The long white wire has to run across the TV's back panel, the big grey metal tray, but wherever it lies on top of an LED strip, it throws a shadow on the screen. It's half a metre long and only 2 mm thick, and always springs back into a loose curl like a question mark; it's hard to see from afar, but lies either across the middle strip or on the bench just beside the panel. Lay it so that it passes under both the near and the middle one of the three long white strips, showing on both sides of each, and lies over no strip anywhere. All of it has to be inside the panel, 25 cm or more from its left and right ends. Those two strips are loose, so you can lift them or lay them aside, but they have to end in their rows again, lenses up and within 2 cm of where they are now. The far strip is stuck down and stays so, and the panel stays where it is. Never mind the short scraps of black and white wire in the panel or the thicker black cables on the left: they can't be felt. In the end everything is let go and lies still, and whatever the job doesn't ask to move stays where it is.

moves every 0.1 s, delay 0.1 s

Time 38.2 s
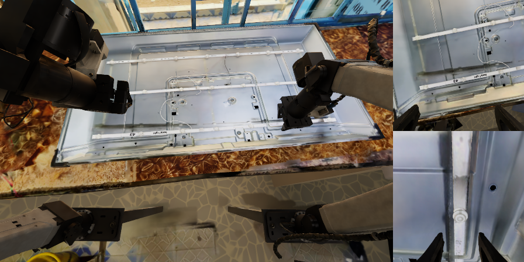C567 R573633311500600501511501401044 L450584303503592539600501491092

R499508497
R499507497
R500507497
R500506498
R500506498
R500505498
R500506497
R499506497
R499506497
R500505497
R500505497
R500506497
R500506498
R500504498498501501484
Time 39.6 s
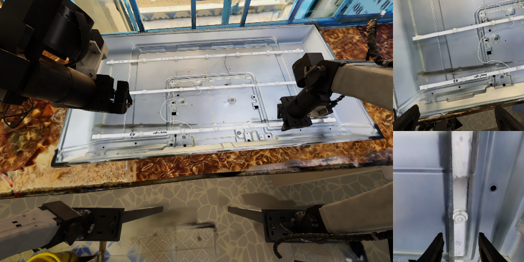C567 R573634311500600501511501401044 L450584303503592539600501491092

R501502499498501500484
R500502501498500501478
R500502504500500501486
R500502506501500501493
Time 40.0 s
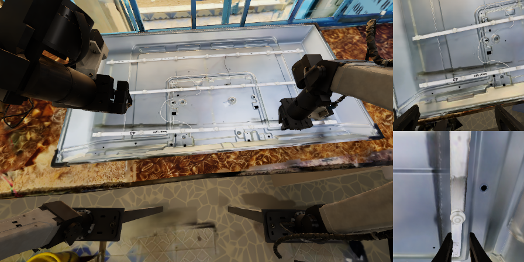C567 R574634309501600497511497401019 L450584303503592539600501491092

R499502505
R499502505
R499502505
R499501505501500501484
R499501505501500501484
